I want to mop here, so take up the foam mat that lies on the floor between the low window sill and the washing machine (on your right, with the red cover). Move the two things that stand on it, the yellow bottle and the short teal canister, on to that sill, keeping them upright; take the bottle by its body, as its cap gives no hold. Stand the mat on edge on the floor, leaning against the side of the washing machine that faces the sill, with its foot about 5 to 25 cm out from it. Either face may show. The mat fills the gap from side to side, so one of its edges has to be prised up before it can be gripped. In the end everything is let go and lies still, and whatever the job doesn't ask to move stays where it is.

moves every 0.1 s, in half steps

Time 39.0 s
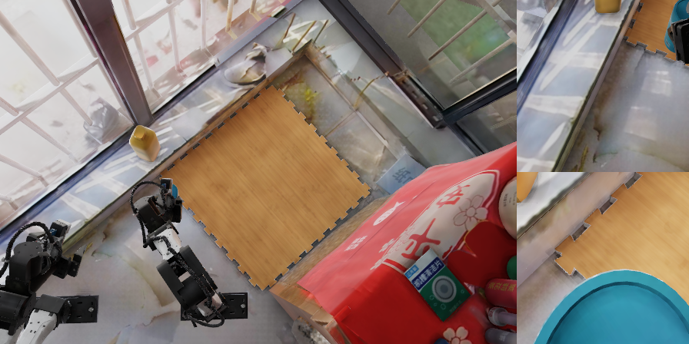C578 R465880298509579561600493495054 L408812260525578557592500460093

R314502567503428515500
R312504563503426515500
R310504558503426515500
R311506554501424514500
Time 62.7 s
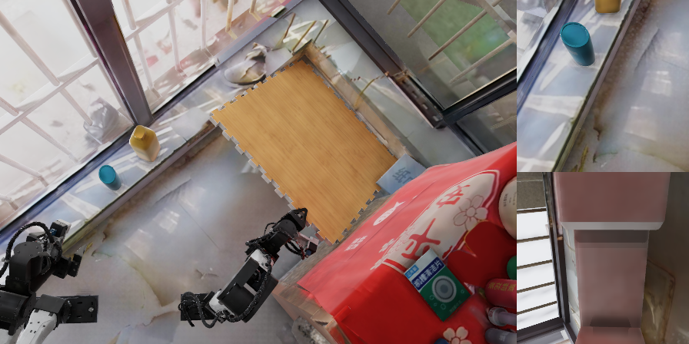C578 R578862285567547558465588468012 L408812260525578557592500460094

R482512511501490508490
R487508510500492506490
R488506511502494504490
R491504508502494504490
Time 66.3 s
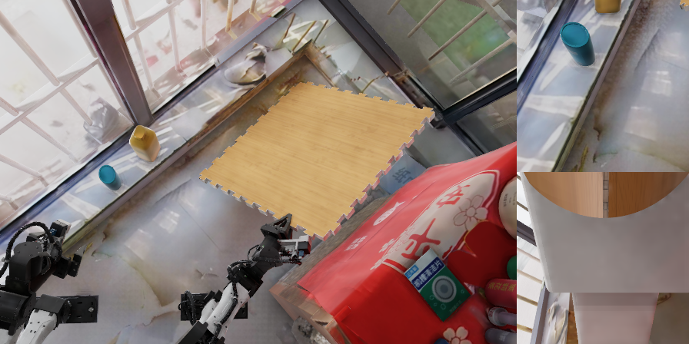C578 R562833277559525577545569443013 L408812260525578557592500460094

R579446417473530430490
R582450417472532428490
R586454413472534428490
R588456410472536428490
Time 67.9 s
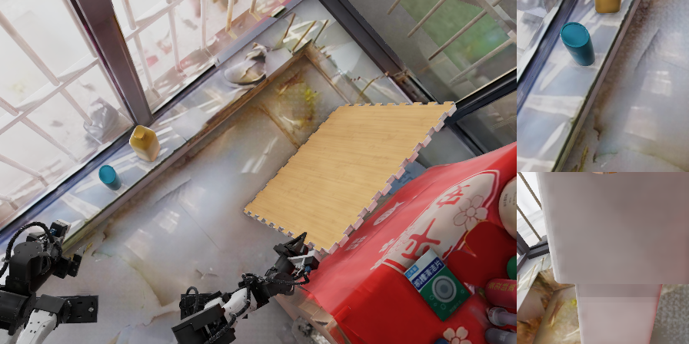C578 R573833264562512577568540439012 L408812260525578557592500460094

R556466440478542455490
R554466443477540456490
R550468448478538458490
R545472454477536462490
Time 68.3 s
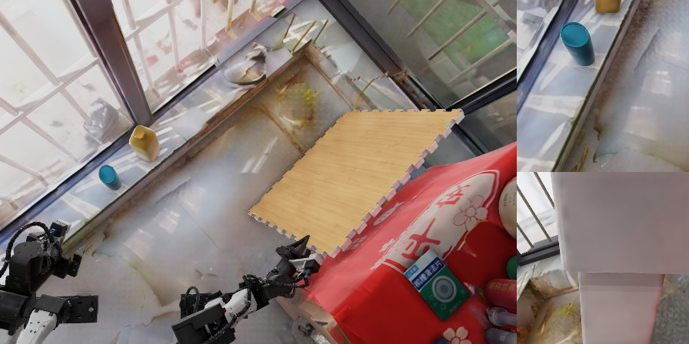C578 R576832261566510574567537436012 L408812260525578557592500460094

R541474459479532463490
R534480466481528470490
R528486471481524476490
R521494479484518481490
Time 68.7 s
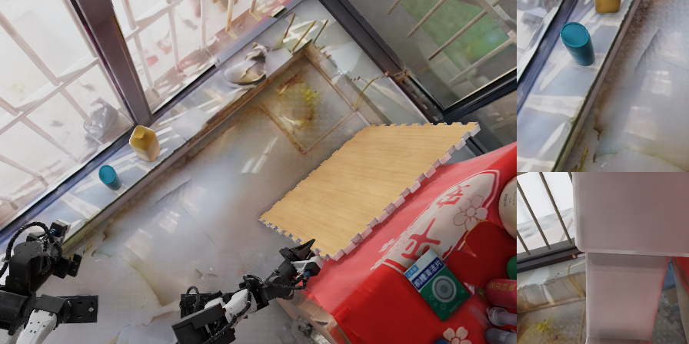C578 R579829258573505568564529429012 L408812260525578557592500460094

R516498485486514488490
R511502491488510490490
R507504492490506494490
R507506492491506498490
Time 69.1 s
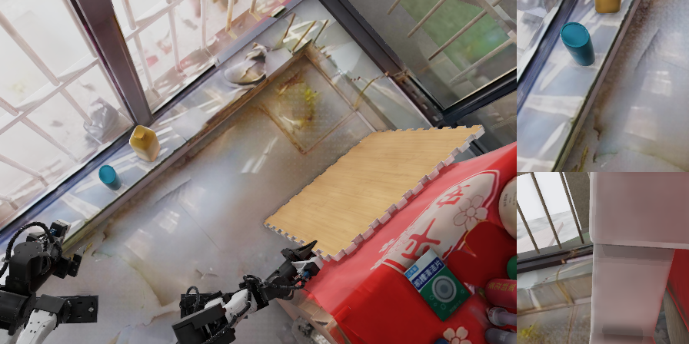C578 R580828258575504566564523426013 L408812260525578557592500460094

R505510494494506500490
R504510495496504502490
R504510495497504503490
R504510495497504503490
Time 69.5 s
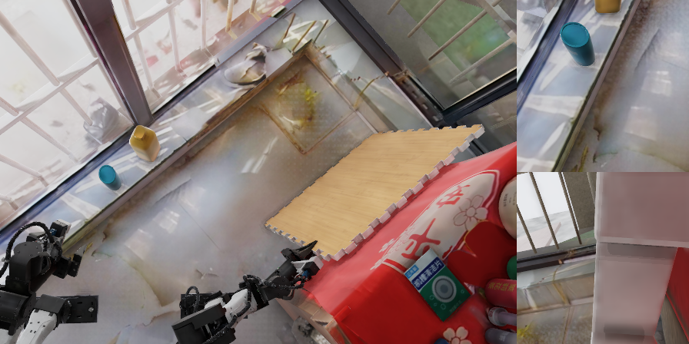C578 R580827257575503566564521426013 L408812260525578557592500460094

R504510495498504506490
R504510495498504506490
R504510495499502504490
R503510497499502504490
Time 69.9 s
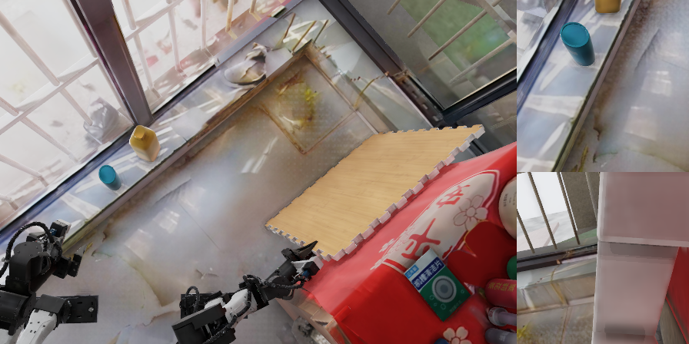C578 R580827257576503565563520425013 L408812260525578557592500460094

R503510497
R503510497
R501510498499502504530
R501510498500500506530
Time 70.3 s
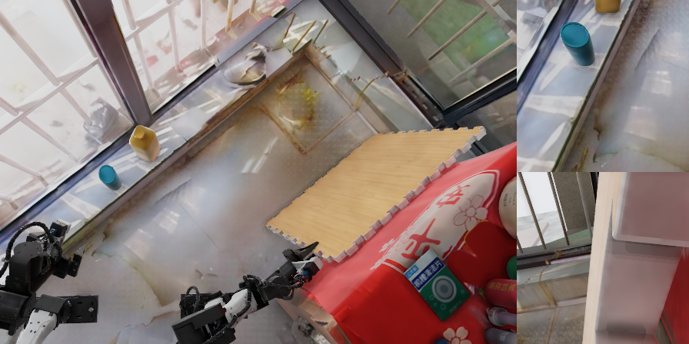C578 R582827255580503560559513420031 L408812260525578557592500460094

R495510506505496510521
R481510528516482519500
R481510528520480520500
R481510526520482520500
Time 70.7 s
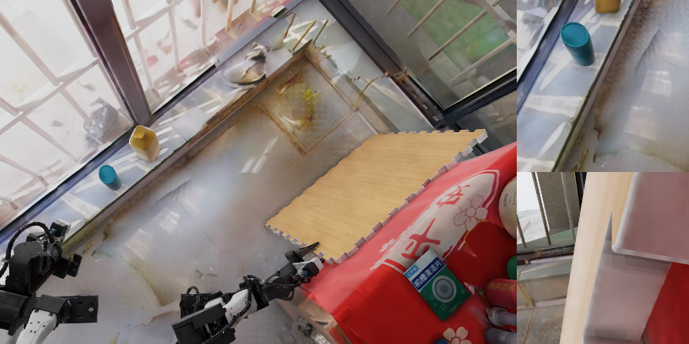C578 R583827253582503557557509418042 L408812260525578557592500460094

R468506512515476531500
R455502501512470542500
R439492488502470547500
R431490483495472551500
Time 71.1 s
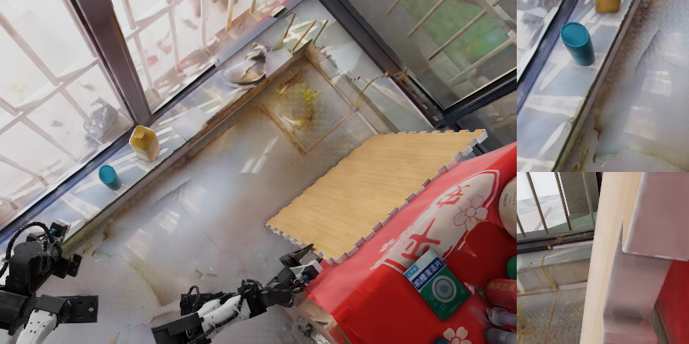C578 R577825252575512566564515425042 L408812260525578557592500460094

R422498483486478556500
R416506484479482561500
R409508493476486559500
R398514502476486561500
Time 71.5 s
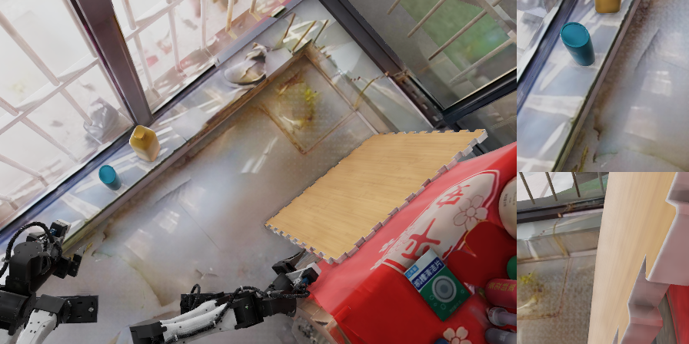C578 R569817249568530567565516426042 L408812260525578557592500460094

R407528507482488555500
R421528506487492546500
R445528500493496536500
R463518500499498526500
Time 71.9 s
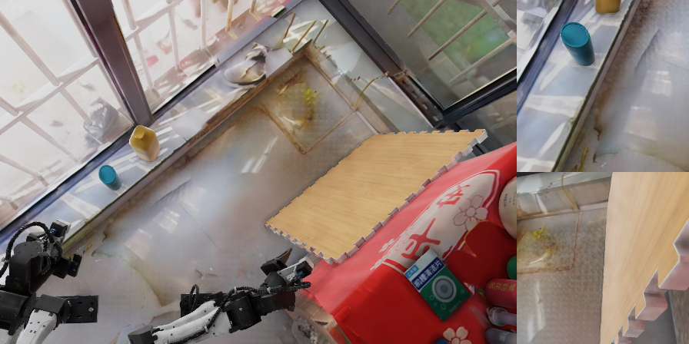C578 R561820249559548565565519426042 L408812260525578557592500460094

R473506503506498518500
R479498506508498512500
R482492508509498511500
R484490510511498509500
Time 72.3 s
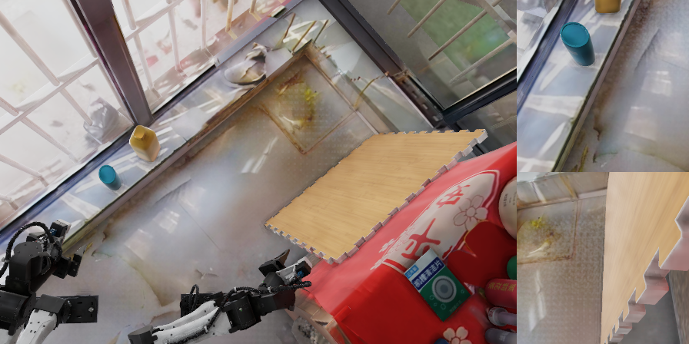C578 R559822249557551564564520426042 L408812260525578557592500460094

R485488508510498506500
R488490508509498505500
R491492508507498504500
R493496508505498504500
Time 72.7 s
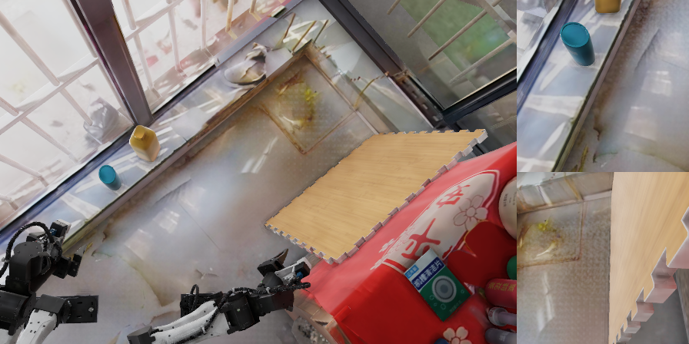C578 R558821249557550565564524427042 L408812260525578557592500460094

R496498505
hold
hold
hold
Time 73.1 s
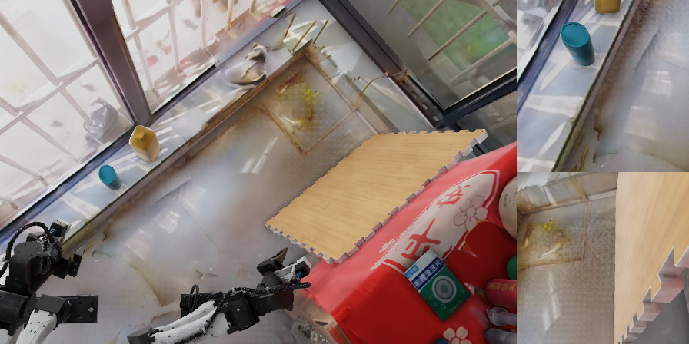C578 R558821250556550566564525427041 L408812260525578557592500460094

hold
hold
hold
hold
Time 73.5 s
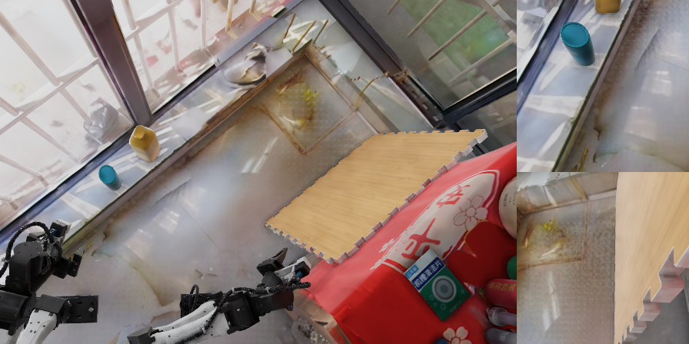C578 R558821250556550566564525427041 L408812260525578557592500460094

hold
hold
hold
hold
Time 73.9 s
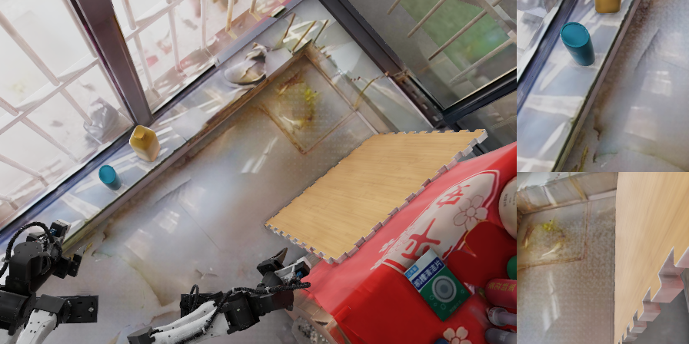C578 R558821250556550566564525427041 L408812260525578557592500460094

hold
hold
hold
hold
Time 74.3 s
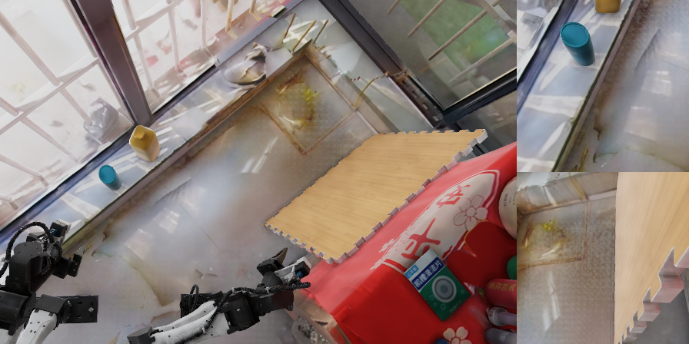C578 R558821250556550566564525427041 L408812260525578557592500460094

done
